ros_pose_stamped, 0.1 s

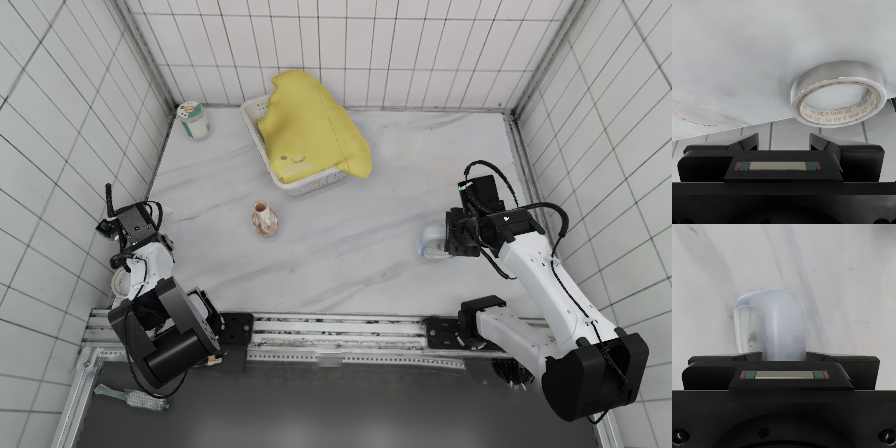R 207 -255 133, 44 8 -90, 90 -4 44, 42. L 160 488 71, 25 59 -77, -92 39 0, 47. Camera -200 3 887, 49 1 -87, 2 -100 0
right_pose: {position: {x: 0.2070, y: -0.2549, z: 0.1330}, orientation: {x: 0.696, y: 0.680, z: 0.190, w: 0.127}}
right_gripper: {position: 0.0417}
left_pose: {position: {x: 0.1600, y: 0.4882, z: 0.0707}, orientation: {x: -0.522, y: 0.783, z: 0.187, w: 0.283}}
left_gripper: {position: 0.0469}

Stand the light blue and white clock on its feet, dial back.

right_pose: {position: {x: 0.2300, y: -0.2530, z: 0.1423}, orientation: {x: 0.685, y: 0.675, z: 0.220, w: 0.163}}
right_gripper: {position: 0.0000}
left_pose: {position: {x: 0.1598, y: 0.4882, z: 0.0707}, orientation: {x: -0.522, y: 0.783, z: 0.188, w: 0.283}}
left_gripper: {position: 0.0460}
